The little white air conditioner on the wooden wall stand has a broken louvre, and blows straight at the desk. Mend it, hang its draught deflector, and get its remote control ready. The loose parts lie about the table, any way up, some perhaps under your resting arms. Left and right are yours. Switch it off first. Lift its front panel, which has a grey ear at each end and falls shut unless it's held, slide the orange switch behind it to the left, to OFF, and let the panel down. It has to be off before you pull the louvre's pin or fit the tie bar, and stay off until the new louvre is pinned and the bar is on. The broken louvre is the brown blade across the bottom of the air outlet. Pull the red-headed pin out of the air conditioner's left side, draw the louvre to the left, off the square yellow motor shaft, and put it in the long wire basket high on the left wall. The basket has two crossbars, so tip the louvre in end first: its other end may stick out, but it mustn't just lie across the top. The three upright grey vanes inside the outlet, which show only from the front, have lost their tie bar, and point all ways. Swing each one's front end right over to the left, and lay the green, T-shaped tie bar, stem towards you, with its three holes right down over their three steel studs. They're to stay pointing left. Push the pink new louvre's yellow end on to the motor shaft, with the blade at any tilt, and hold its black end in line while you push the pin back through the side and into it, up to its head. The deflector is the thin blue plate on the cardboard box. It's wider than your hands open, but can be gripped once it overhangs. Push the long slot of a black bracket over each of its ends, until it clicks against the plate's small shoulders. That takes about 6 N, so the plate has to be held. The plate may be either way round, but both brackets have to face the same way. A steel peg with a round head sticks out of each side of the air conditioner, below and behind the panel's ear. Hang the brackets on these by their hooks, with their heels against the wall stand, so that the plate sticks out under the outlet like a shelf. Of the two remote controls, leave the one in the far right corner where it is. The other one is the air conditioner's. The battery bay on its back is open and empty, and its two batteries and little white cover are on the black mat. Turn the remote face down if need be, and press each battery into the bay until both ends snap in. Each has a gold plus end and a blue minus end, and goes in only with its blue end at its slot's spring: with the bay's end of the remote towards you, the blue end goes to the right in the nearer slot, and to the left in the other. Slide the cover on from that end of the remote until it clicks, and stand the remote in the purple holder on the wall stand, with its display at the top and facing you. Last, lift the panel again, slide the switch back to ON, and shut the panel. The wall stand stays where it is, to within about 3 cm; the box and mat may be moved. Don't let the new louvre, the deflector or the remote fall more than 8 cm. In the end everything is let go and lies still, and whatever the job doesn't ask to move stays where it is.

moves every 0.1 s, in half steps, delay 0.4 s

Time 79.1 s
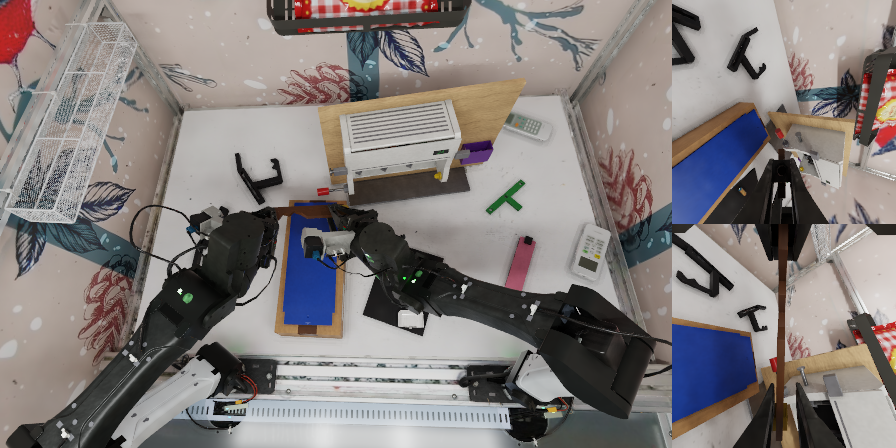C567 R483668326439526575525416549021 L455657319512554583528418550016

L499490499
L499490499
L499490499
L499490499
L499490499
L499490499
L500492500
L500494500
L501496501
L501496501
L501496501
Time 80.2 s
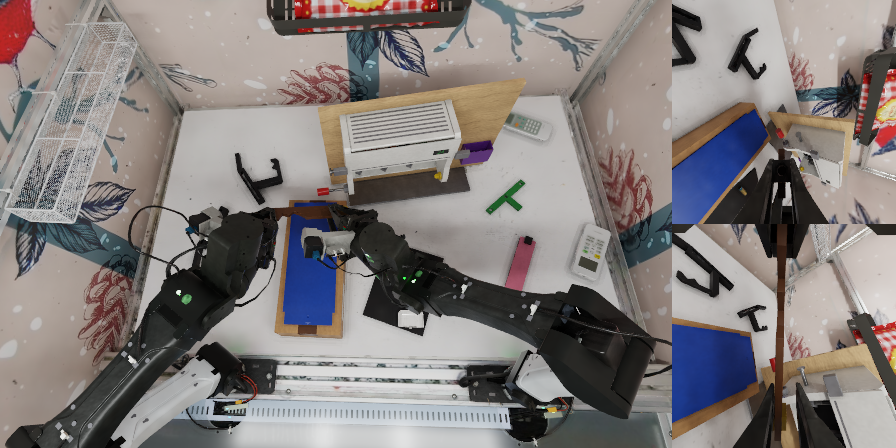C567 R483668326439526575525416549021 L455656319512554583528418549016

L501496501
L501496501
L501496501
L501496501
L501496501
L501496501
R518496478499500499540 L501496501
R537494455499500499540
R537490458497500500523
R544476459496506502500
R550476465492510503500
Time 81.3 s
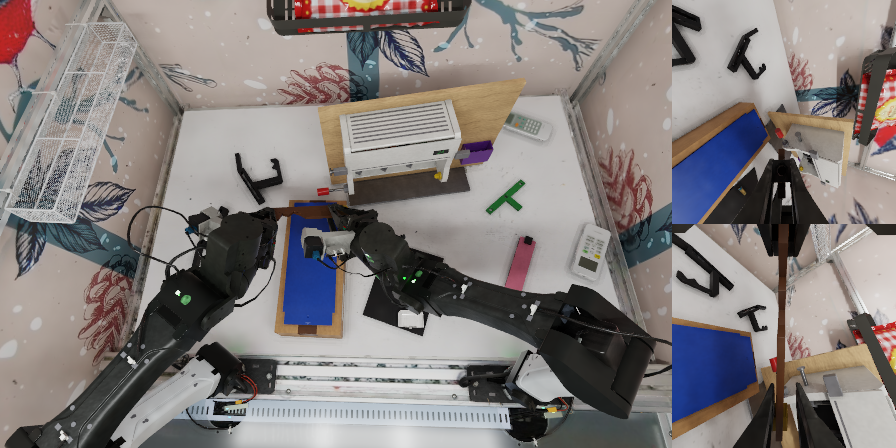C567 R483668326439526575524416549039 L455656319512554583527417549016

R567500464479518499500
R577514468469526498500
R579518481463532498500 L477478498500490497500
R580524488460534498500 L457456493500480497500
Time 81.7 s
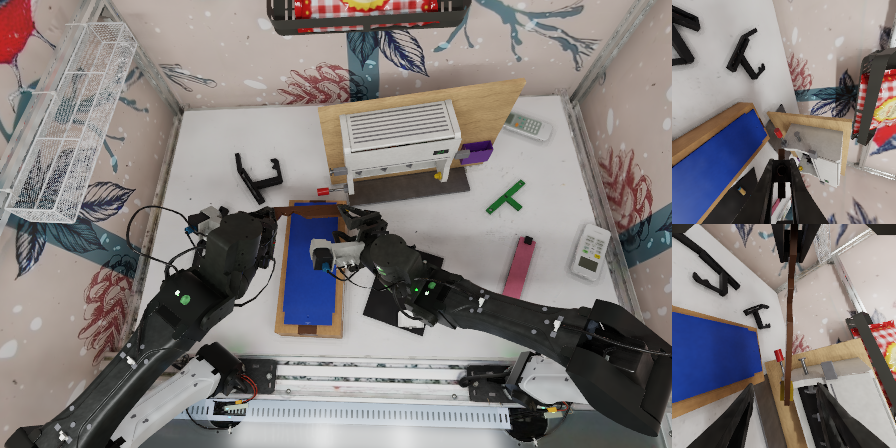C567 R489666319439527575525417550062 L455656319512554584527417549016

R571524493466530498500 L449450490500476497500
R566518494469530501500 L435454485497470500500
R565510496470530502500 L423464479493468504500
R569504497472532504500 L415462477490464507500
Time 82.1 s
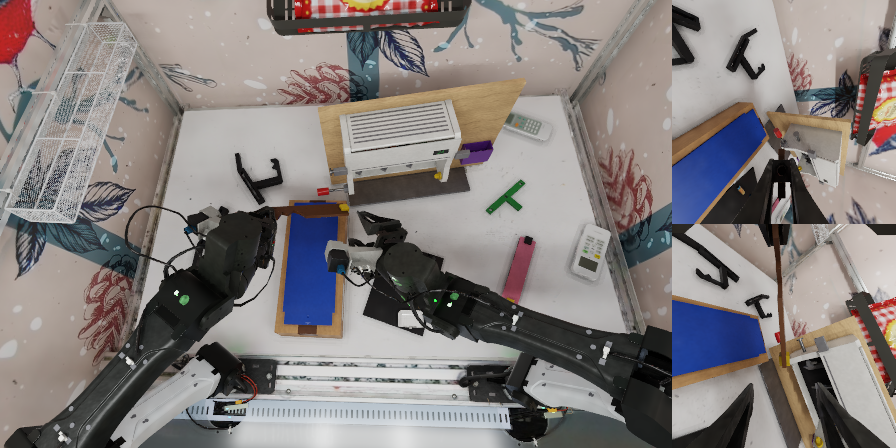C567 R499667315447536577531424557062 L454653319511553584525417549016

R571498498473532505500 L413460475490462507500
R569496497475530506500 L413462475490462507500
R568498495475530506500 L413466475490464507500
R554496496480524506500 L433484478490472507500
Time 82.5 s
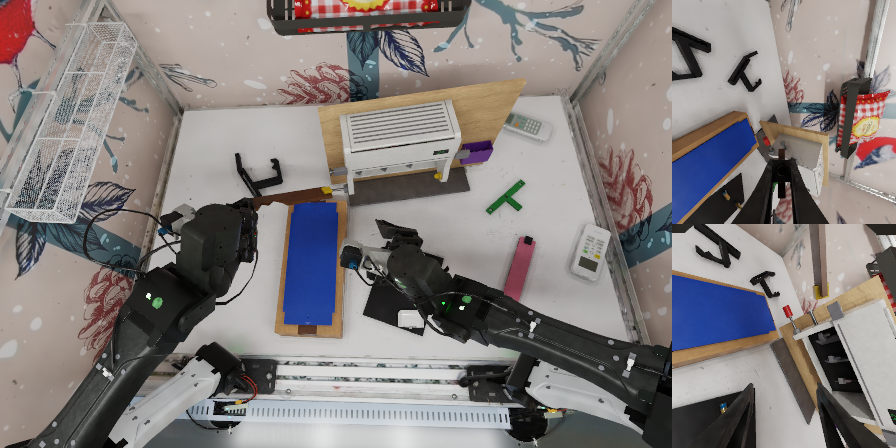C567 R507671313457549576538433564062 L445642318500552586516415551016

R551498493480524506500 L436484480492472509500
R552498492479524505500 L436480483492472509500
R558498491476526508500 L423464485495466509500
R545492493480522506500 L439474486496474507500
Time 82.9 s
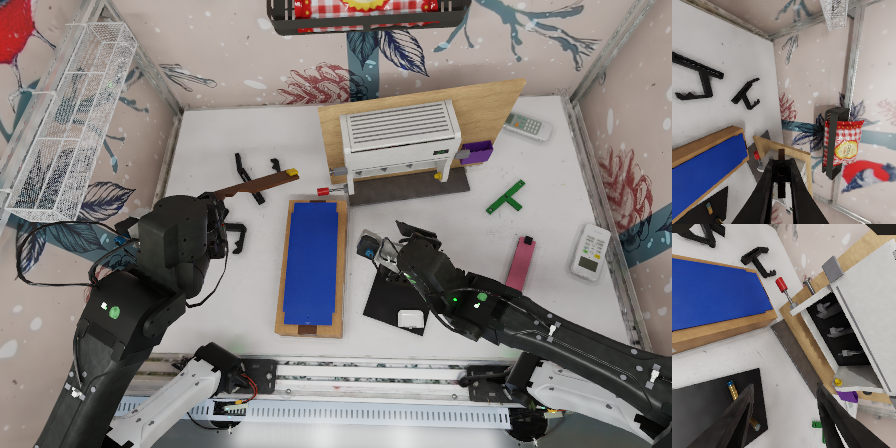C567 R516673312465557575548442566062 L433631315485550585506414551016

R546494492480522506500 L439474489495474509500
R546498489479522508500 L436474492495472509500
R556500487476526508500 L426460496496466510500
R544496489482520508500 L445476497496476510500
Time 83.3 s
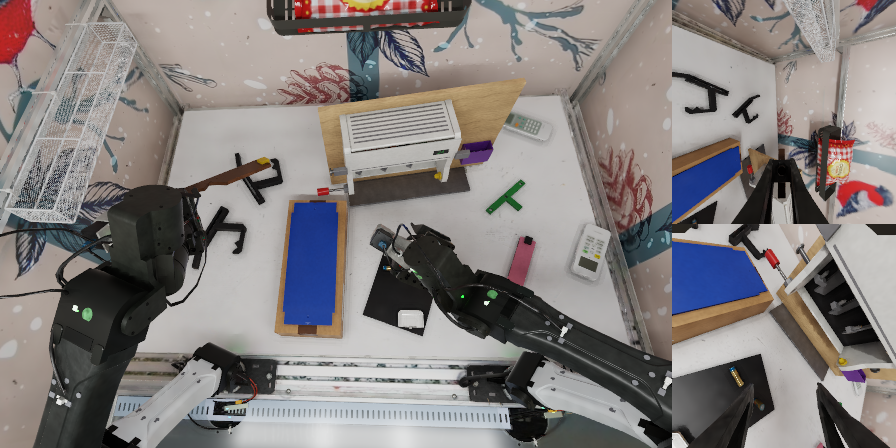C567 R523675312473563573556449565062 L424624314472549583500414551016

R542496488482522508500 L445478500495476509500
R544498486479522508500 L439476506495474509500
R552498486476526508500 L427458510499468510500
R542494488483520506500 L446474510496478510500
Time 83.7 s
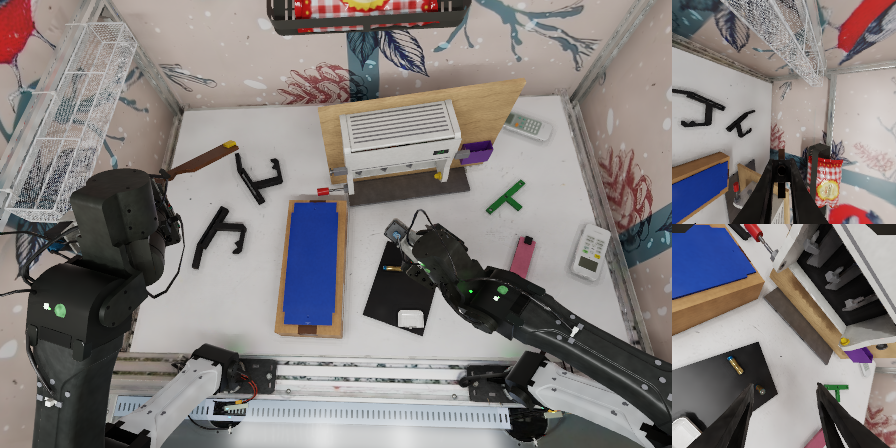C567 R529677311479569569564456563062 L415616314460547579494413549016

R541494483483520506500 L447480513496480510500
R542498482480522506500 L440480520497478509500
R549500483479526508500 L428462523503472508500
R539496485482522508500 L444468521503478508500
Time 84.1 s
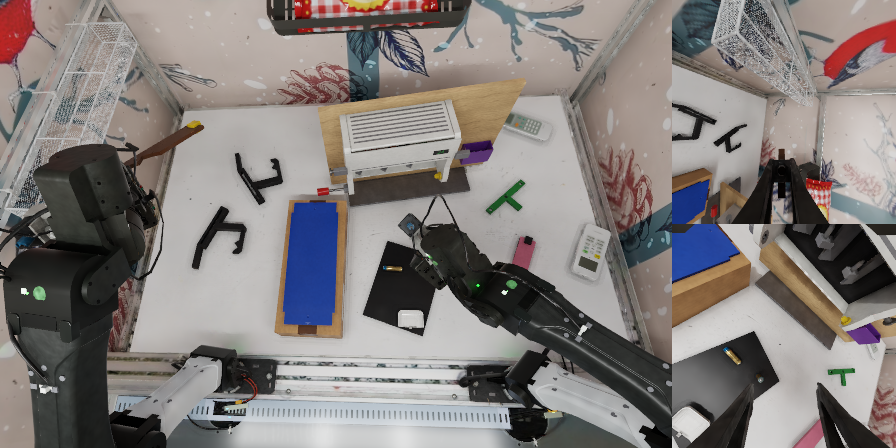C567 R535678310485575565573464559062 L405610317447545572488412546016

R539498482480522506500 L443474528503480508500
R541500481479524508500 L433478530502478507500
R546502480478528506500 L420470535503472508500
R538502481482522505500 L441478530502480507500
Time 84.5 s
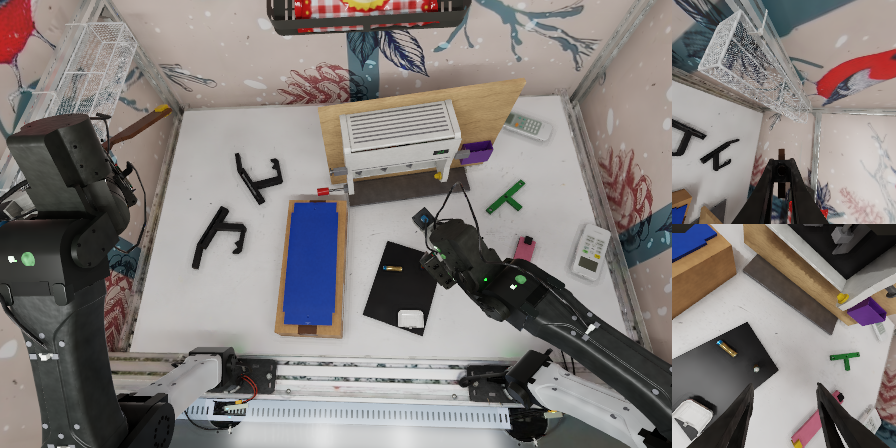C567 R541680310490579561579470553062 L397605320438543566484411543016

R539502479479522505500 L441486530503480506500
R543502478476526508500 L433488530503478506500
R546502480476528508500 L427484530506476506500
R550506476473532508500 L430490533504476504500
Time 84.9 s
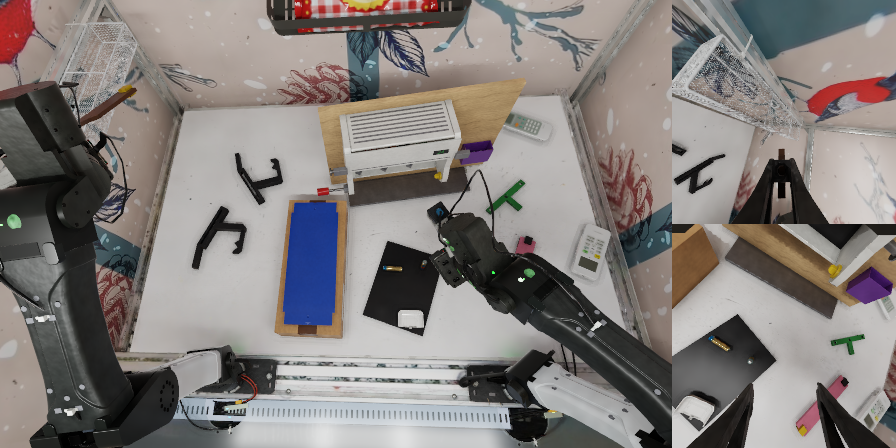C567 R546681309494583555586476545062 L386601326430540559481410539016

R554510472468536508500 L434496531503478503500
R560512469466542509500 L443498523506480503500
R561512467465544511500 L451502517504482501500
R560512463465544511500 L462504511504486501500
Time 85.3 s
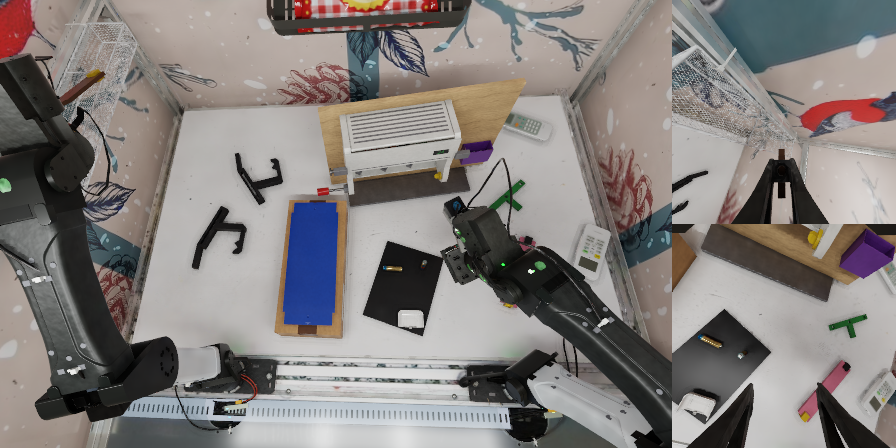C567 R552682308498587549592483535062 L377600331423538551478409535016

R560510463464546512500 L468500511504488501500
R558510462465544514500 L476502505501490501500
R558510462465544514500 L483500503501492501500
R557510460465544514500 L489502500
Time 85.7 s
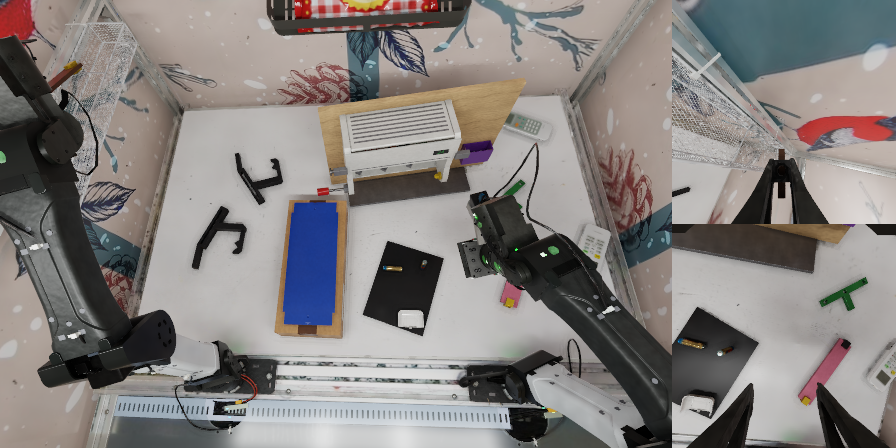C567 R562685307503593537599491515062 L370599334419537546476408531016

R556510462465544514500 L490504499
R556510462465544514500 L490506499
R556510459466544515500 L490506499
R548518458468538514500 L490506499
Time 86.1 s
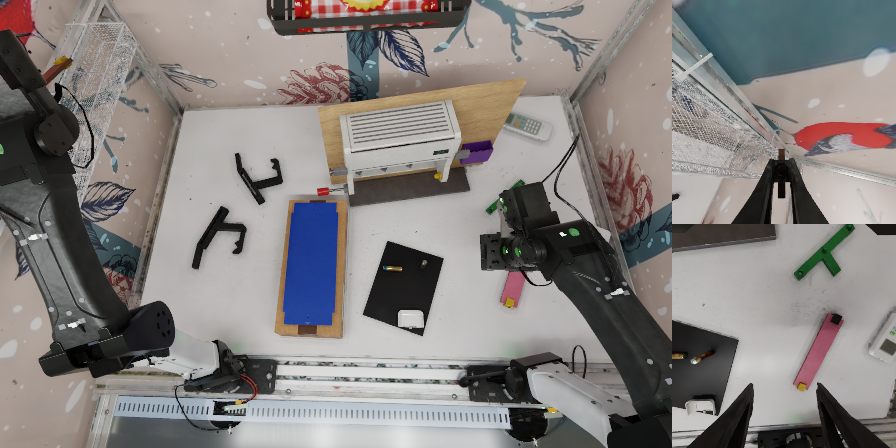C567 R572687305505597524600497491062 L368599335418536544475408529016

R543528458471532513500 L490506499
R525536463475522512500 L490506499
R510542466480514509500 L492506500
R498536468485506507500 L494506503
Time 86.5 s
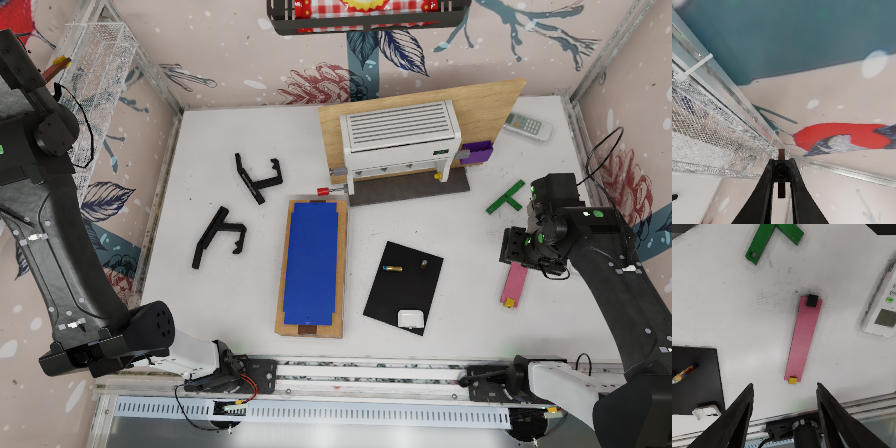C567 R584691303504599510594500465062 L368599335418536544475408529016

R495534468487504507500 L497508503
R496528472489504506500 L499508504
R494528472489502506500 L499508504
R494524472487502505500 L500508503
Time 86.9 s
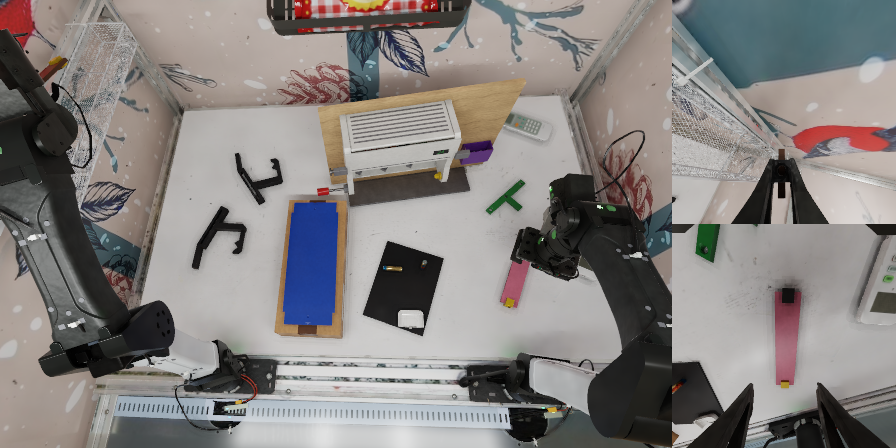C567 R587696302502600505591500458062 L367599335417536543475407529016

R494524472487502505500 L499508504
R494522472486502506500 L499508504
R494514472487500505500 L500514506496502499500
R495504473486500503500 L502520507493502499500
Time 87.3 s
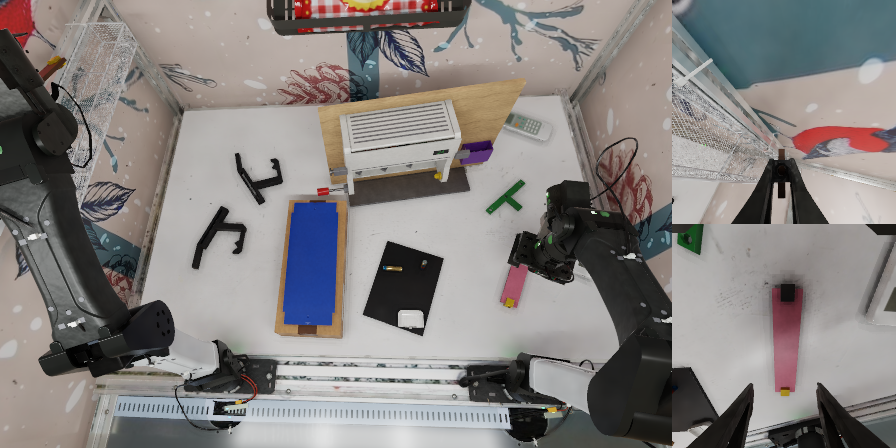C567 R587699302502600506591501458062 L367599335417535543475407528016

R495500473486500503500 L502520507491504497500
R495500470486500503500 L502514504493504499500
R495498470486500503500 L502510504496504499500
R495498470487500505500 L502510504496504499500
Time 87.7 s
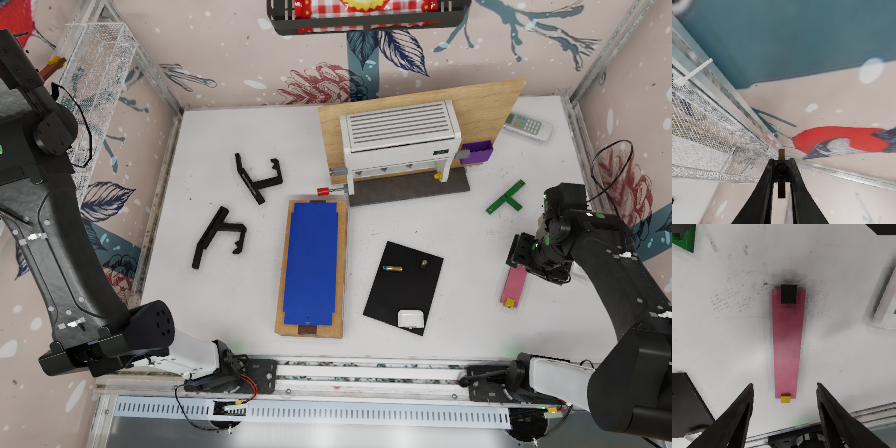C567 R587701303502600506591501458062 L367599335417536542475408529016

R495498470487500505500 L502510504496504499500
R494498472487500505500 L503510503496504499500
R494498472487500505500 L504508504496504499500
R495498470486500503500 L504506504
R495498470486500503500 L504504501
R495498470487500505500 L504504501
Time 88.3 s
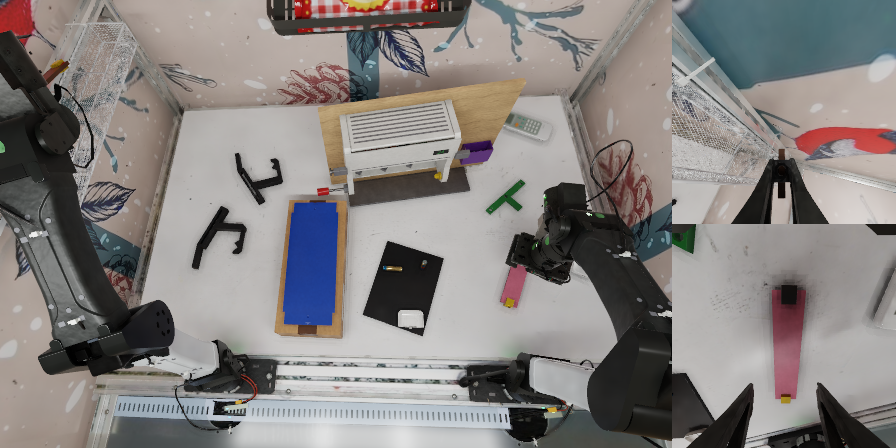C567 R587701303502600506591501458062 L366600335417537542475408530016

R494498472487500505500 L504504501
R492498470487500505500 L504504501
R495498470486500503500 L504502501
R495498470486500503500 L504502501
R495498470487500505500 L504500501
R494498472487500505500 L504500501
R492498470487500505500 L504500501
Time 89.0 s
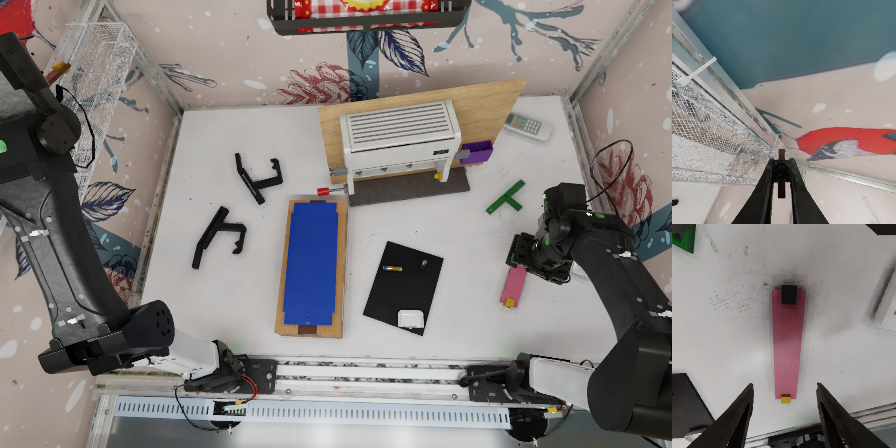C567 R587701303502600506591501458062 L366601335417537542474408531016

R494498472487500505500
R492520462485500505500 L504526501
R490540455480500506500 L503550500
R490538455480500506500 L504544498
R491536461482500505500 L506522497509502503500
R491528472487500505500 L503504497514500505500
R491528472489500503500 L504510493513500504500
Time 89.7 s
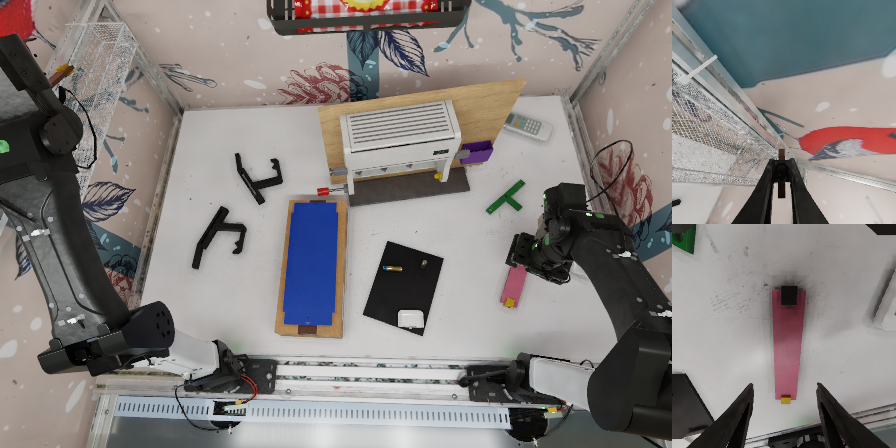C567 R587703302502600505591501458062 L366607336418540541473410535016

R494528472489500503500 L504508496510500504500
R497522475489502503500 L503506497510500504500
R497520477490502502500 L503502497510500504500
R497516477490500502500 L504496496510500504500
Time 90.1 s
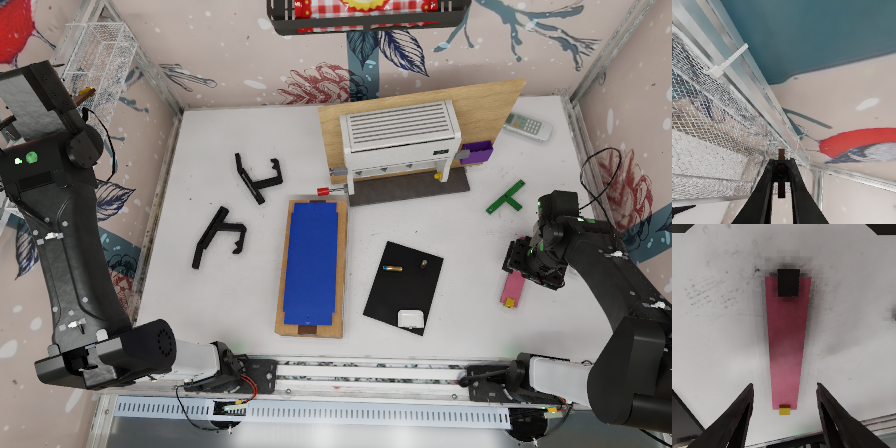C567 R587708301501600503591500458062 L366615336418541540473411536016

R497518475489500503500 L506492494510500504500
R495520476489500503500 L504496493509500503500
R495522476487500502500 L504500493506500503500
R495518473487500502500 L504500493
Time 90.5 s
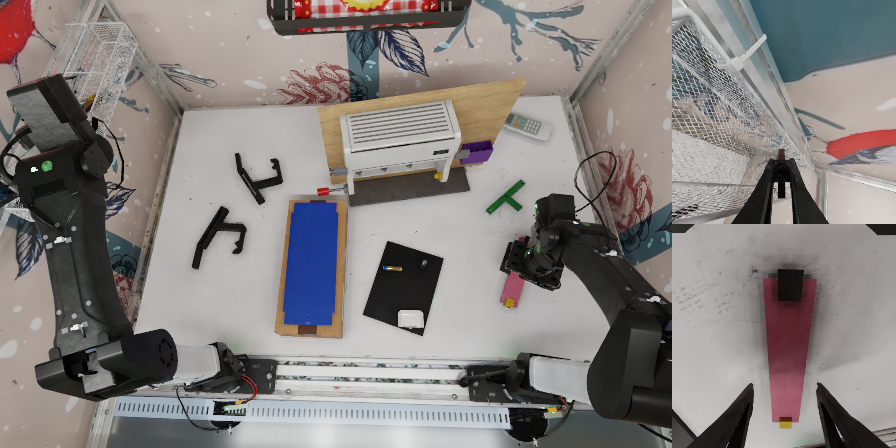C567 R587711302502600505591501458062 L366619336418540541473410535016

R495510470487502502500 L504498496
R494504469486502503500 L504496496
R493504466485502505500 L504496496
R493504466485500505500 L504496496
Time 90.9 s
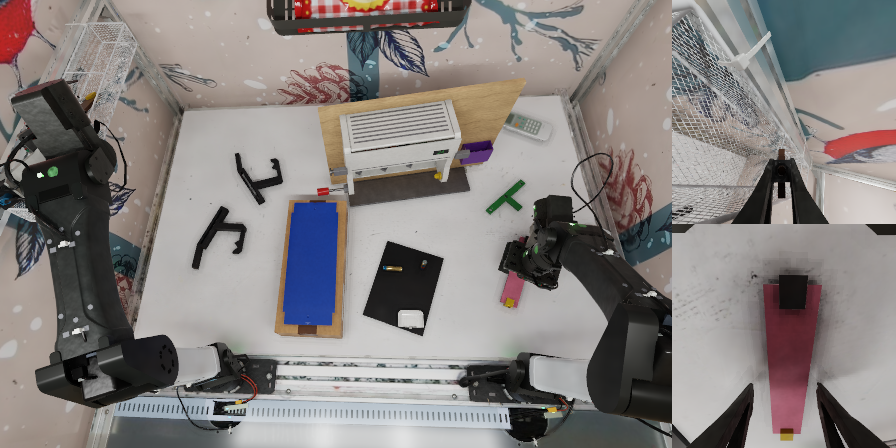C567 R587713303502600506591501458062 L366620336418538542474409532016

R493504466485500505500 L504496496
R493504466485500505500 L504496496
R493504466485500505500 L504496496
R493504466485500505500 L503496494
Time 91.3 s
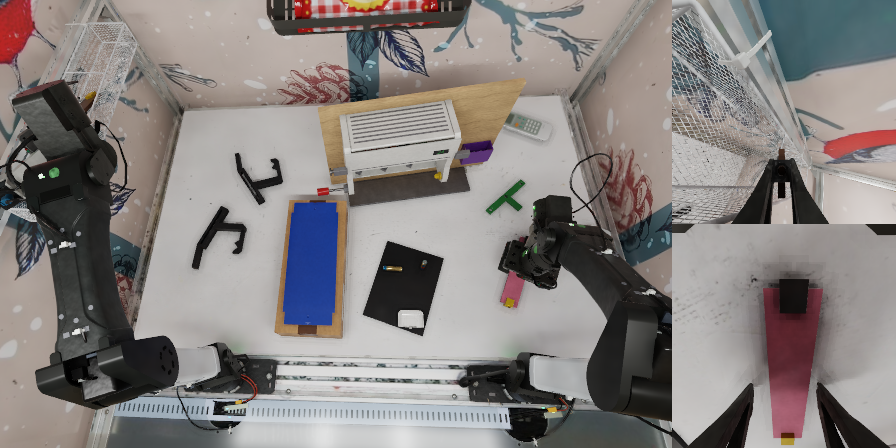C567 R587713303502600506590501457062 L366620336418538542474409532016

R494502469486500503500 L501498493
R495502473489500503500 L501496493
R495502482492500503500 L501496493
R497502486493500502500 L501498493
R497502486 L501496493
R497500489 L501496493
R497500489 L501496493
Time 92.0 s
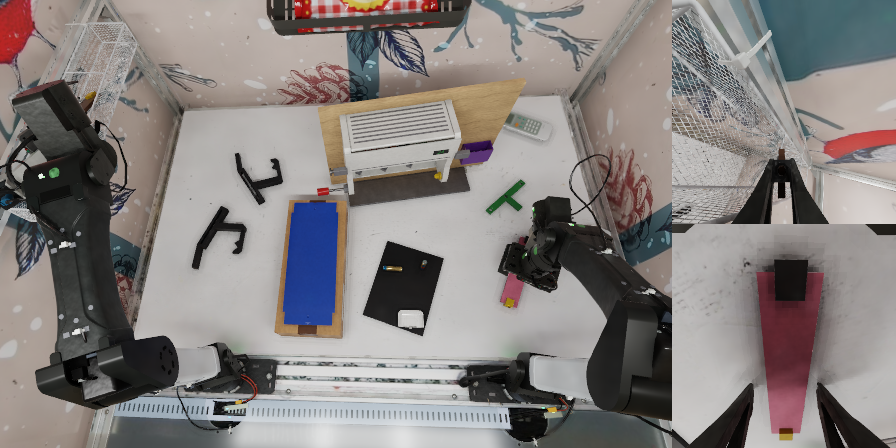C567 R587713301501600503590500457062 L366620336418538542474409532016

R497500489 L501498493
R498500490 L501496493
R498500490 L501498493
R498500490 L500498494
R498500490 L500498494
R498500490 L500500494
R498500490 L500498494
R500500492 L500500494
R500500494 L500498494
L500498494
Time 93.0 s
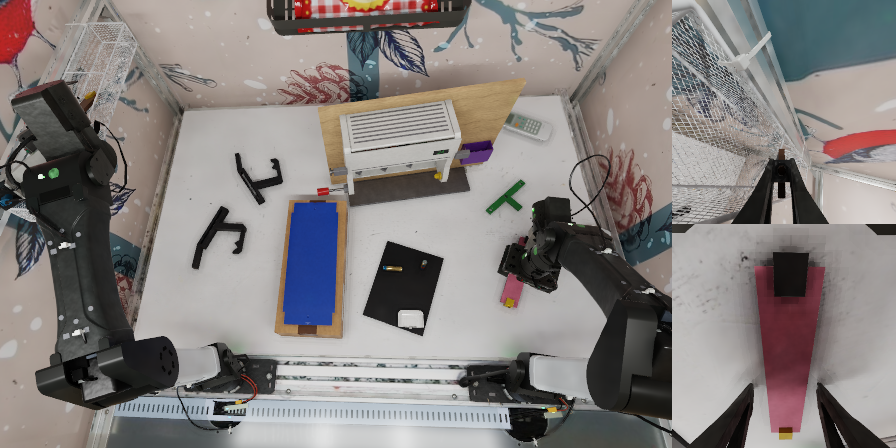C567 R587714300501600502590500457062 L366619336418538542474409532016

L500500494
L501500496
L501500496
R500500500500500500494 L500500494500500500516
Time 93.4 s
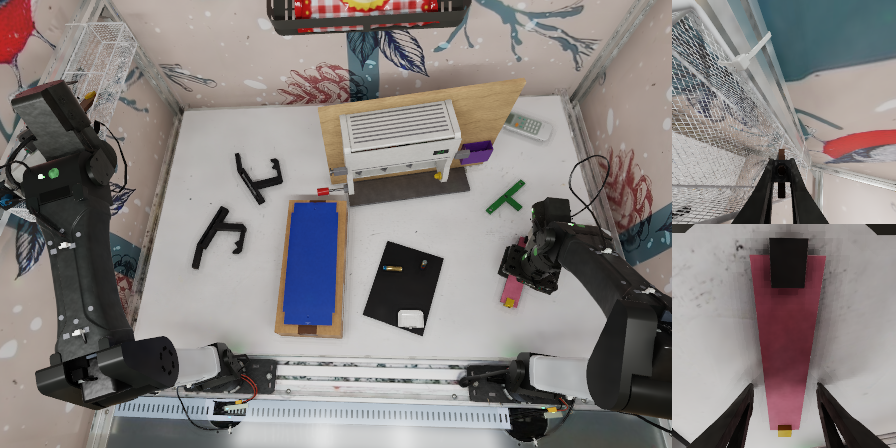C567 R586714299501600501590500457062 L366619336418538542474409532016

R500500500500500500494 L500498494500500500516
R500500500500500500488 L500500494500500500511
R500498500500500500488
R500498500501500501488
R500498500501500501488
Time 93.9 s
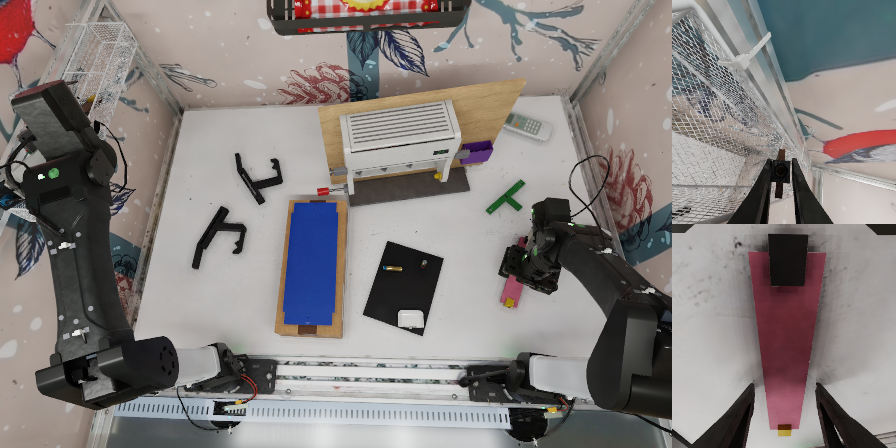C567 R586714299501600501590500457057 L366619336418538542475409531030

R499500501503500500488
R499500501501500499488
R500498500501500499488
R501500501501500499494
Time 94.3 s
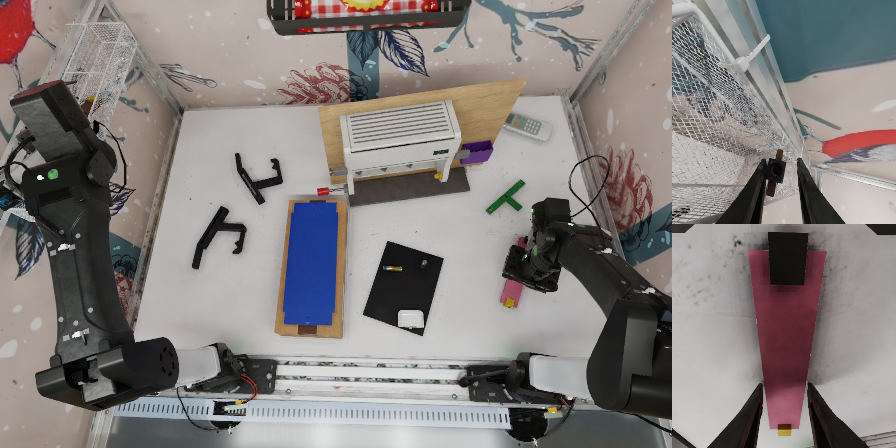C567 R586714299501600500590500457039 L366619336418537543475408531030

R501500501503500500494
R501500501503500500494
R501500501503500500504
hold
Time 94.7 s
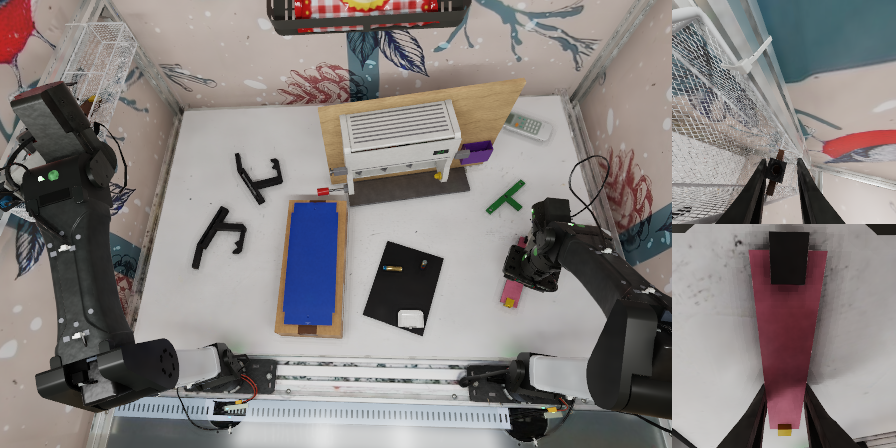C567 R586714299501600500590500457035 L366619335418537542475409532030

hold
R499470504504496498500 L513474498
R497440509506494497500 L525450494
R490428513508486494500 L534430488
R485426522514478491500 L539430488500500497500
R475448518515466487500 L547476495494508492500
R472466512514462483500 L554514504491518486500
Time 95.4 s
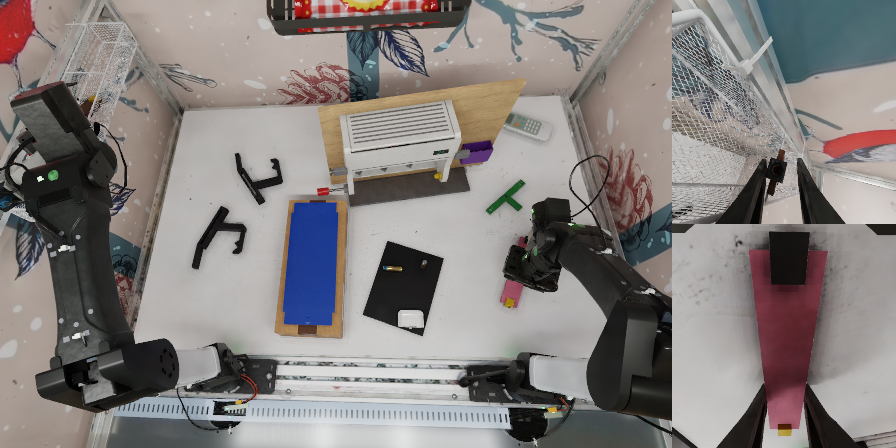C567 R586712298501600500590500457035 L368617335418537543475409532030

R472474518516458480500 L568544515493530485500
R474476522519456480500 L580546521501540482500
R477478522521456478500 L590544516507546481500
R478478526523458475500 L590534519515548481500
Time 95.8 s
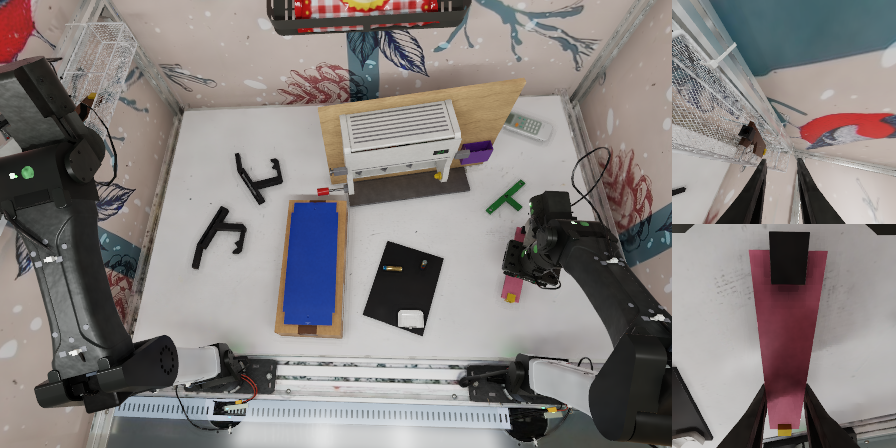C567 R582704301503600508596499470035 L375605334421536549476408530030

R488482524521470481500 L568518521514536486500
R488482527521470481500 L567520522514538486500
R487480531524468481500 L571526526514540486500
R488480530522474482500 L563528521510536487500
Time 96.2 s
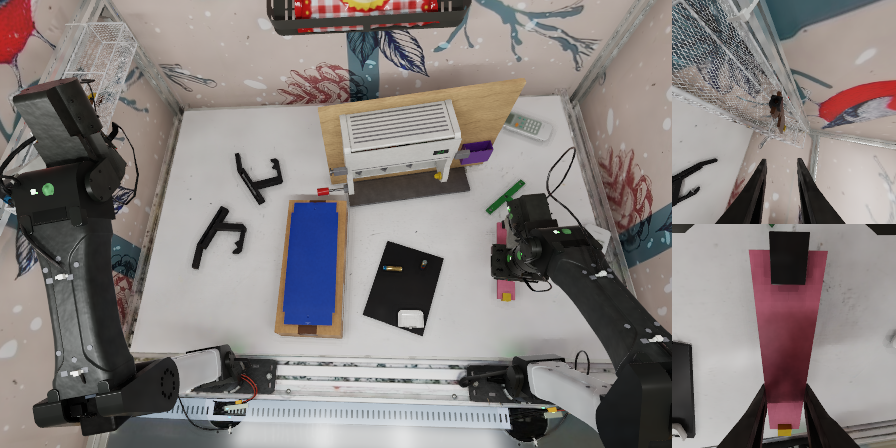C567 R576701302508598517600493493035 L387614334435544563475410537030

R484478532522472482500 L570524519512538487500
R484476534524470481500 L574522521515540487500
R485478530522474482500 L567524520512536490500
R484476532525472482500 L568526521512538490500
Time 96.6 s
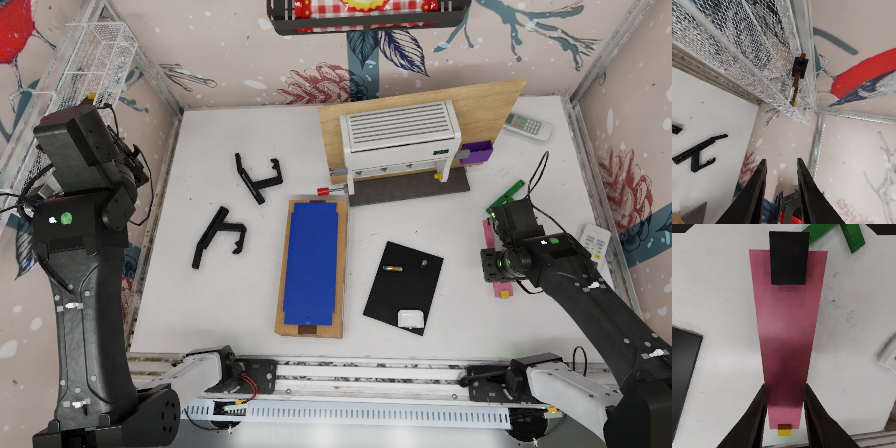C567 R572700304511596525599486509035 L397621334451546574475411539030

R483472536528470482500 L571526524515540490500
R482474533526474484500 L567524522515536490500
R481472537528474482500 L571524524515538490500
R480470539529472481500 L574522526518542490500
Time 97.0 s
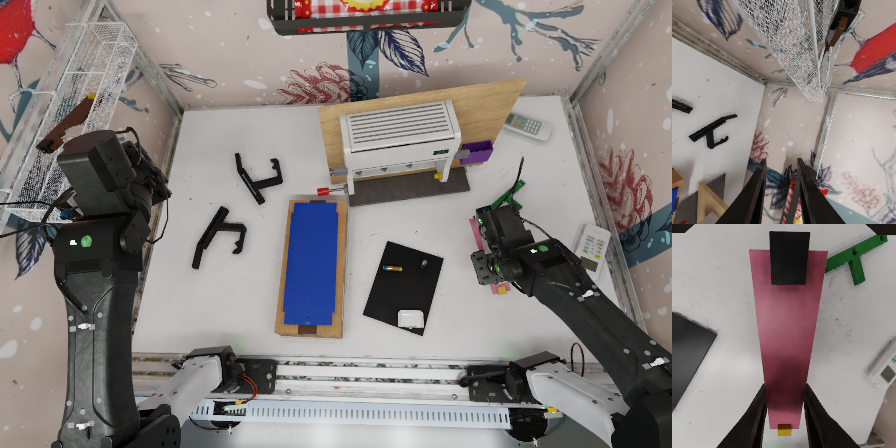C567 R569699305514594533595479522035 L405627334466546582477411540030

R481470537528476482500 L569522524515538490500
R478468537529474484500 L571524524517540488500
R477466539531474482500 L576522528520542488500
R477466539529476484500 L570520525518538490500
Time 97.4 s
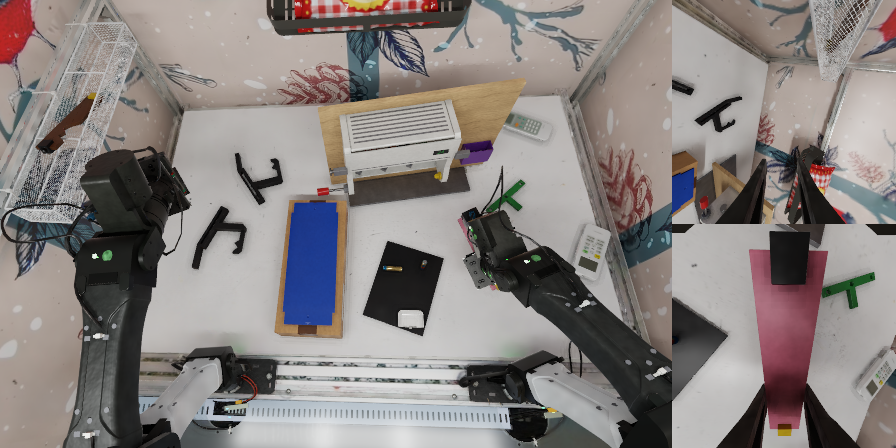C567 R566698307514590542589470535035 L415635335483545588479411541030

R476464540531476482500 L573524528518540490500
R474462542532476484500 L574522529520540491500
R474462539532478484500 L571526529518540490500
R473458540532476484500 L574528529518540490500
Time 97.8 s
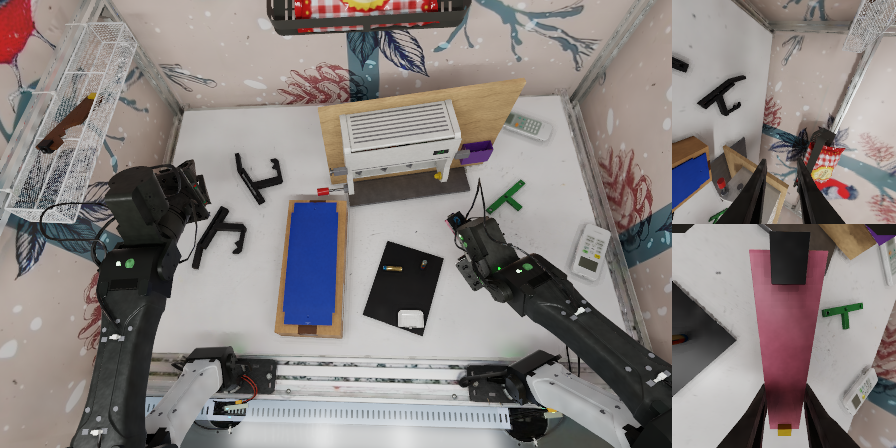C567 R561696310514585551579459546035 L425646337503544590482412543030

R471456542535476484500 L576530531518542490500
R470456540534478485500 L576530528518540490500
R468458539535478484500 L576532525518540490500
R466456542535480484500 L576532525521542490500
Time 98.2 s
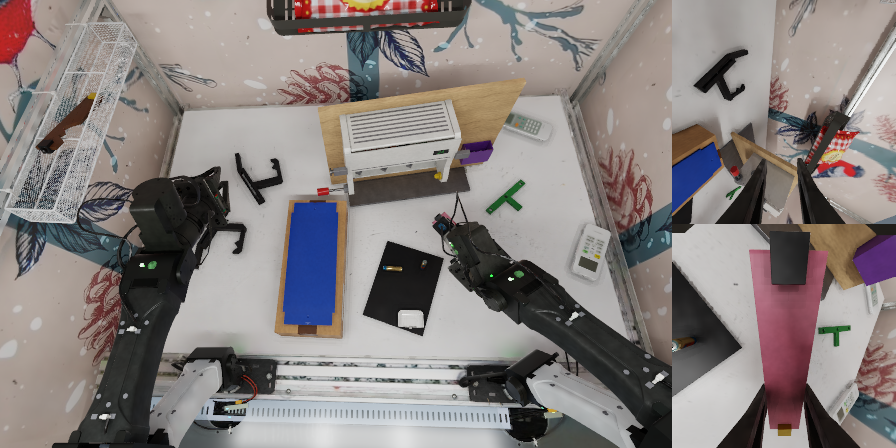C567 R558695312513580559569450553035 L432653339517540590485411543030

R467458540534480485500 L573530522521540490500
R466456542535480484500 L571534518521540490500
R464456541535480484500 L574532512522540491500
R463456539535482484500 L572530511522540491500
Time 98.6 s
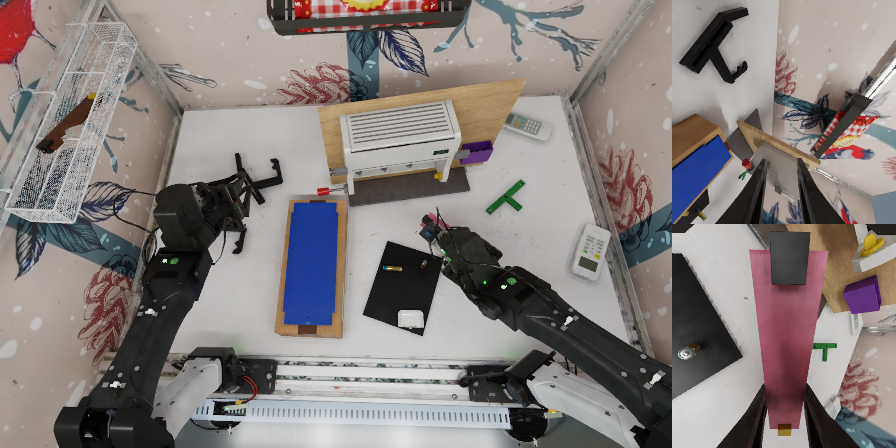C567 R553693314510573567556440557035 L442664341535537586488411543030

R459452541538480483500 L572534508522540491500
R454448542541480483500 L571534504524540489500
R461450538536484488500 L561522500521534490500
R456444541541482486500 L558508500520526491500
